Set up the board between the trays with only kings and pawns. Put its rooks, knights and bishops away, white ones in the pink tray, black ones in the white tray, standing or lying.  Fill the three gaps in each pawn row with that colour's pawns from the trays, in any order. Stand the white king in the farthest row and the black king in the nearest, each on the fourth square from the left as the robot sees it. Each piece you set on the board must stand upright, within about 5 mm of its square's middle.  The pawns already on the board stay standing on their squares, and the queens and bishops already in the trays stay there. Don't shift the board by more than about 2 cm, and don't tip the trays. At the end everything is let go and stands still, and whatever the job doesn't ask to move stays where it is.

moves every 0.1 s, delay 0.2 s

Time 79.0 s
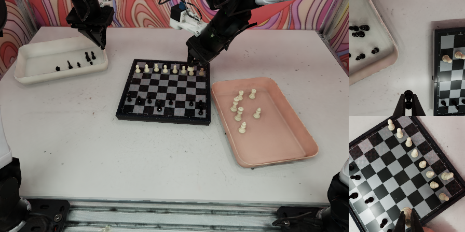C549 R516594374460585534567502575007 L455592391503599516598500481007

R568490458506519503500 L563505457502498501500
R565505459505518503500 L558510460501497501500
R561519459503517502500 L552516464501496501500
R549539466501513501500 L538532473500495501500
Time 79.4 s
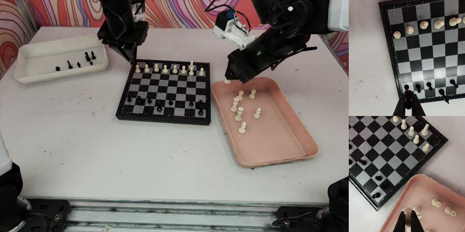C549 R538591358466583545580500561007 L478592374505598518597500476007

R539550474501510501500 L529544480501495501500
R523548486503506501500 L517547491501495501500
R512540495505503502500 L510546499502496501500
R501522505508500503500 L505538507502496501500
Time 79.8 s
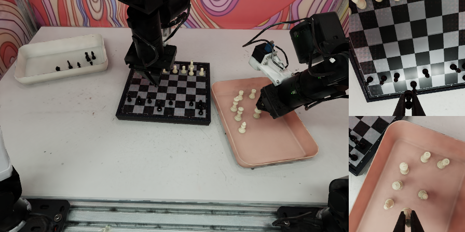C549 R553608345474586545588501548007 L490602362505598517597499476007

R498514510508500503500 L502535507501497502500
R496505510507499503500 L501527506500498503500
R496501507506499503500 L499521504499499503500
R497498504505499503500 L498517503499499504500
